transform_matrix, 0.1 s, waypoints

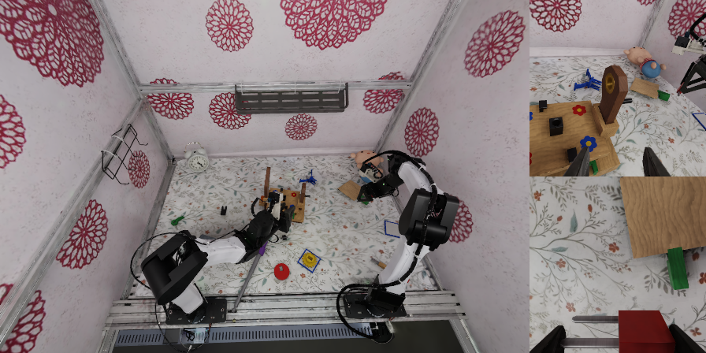R 388 -375 114, 16 29 -94, 35 -91 -22, 73. L 305 -27 181, 75 -63 -21, -57 -77 29, 40. Camera -133 65 891, 64 -1 -77, -3 -100 -1
right matrix: 0.923 0.349 0.162 0.388 0.295 -0.912 0.286 -0.375 0.247 -0.216 -0.944 0.114; gripper: 0.073
left matrix: 0.344 -0.570 0.746 0.305 0.097 -0.769 -0.632 -0.027 0.934 0.289 -0.209 0.181; gripper: 0.040

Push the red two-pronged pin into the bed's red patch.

right matrix: 0.931 0.315 0.187 0.386 0.240 -0.910 0.338 -0.331 0.276 -0.270 -0.922 0.143; gripper: 0.032
left matrix: 0.314 -0.678 0.664 0.297 0.169 -0.649 -0.742 -0.019 0.934 0.345 -0.089 0.221
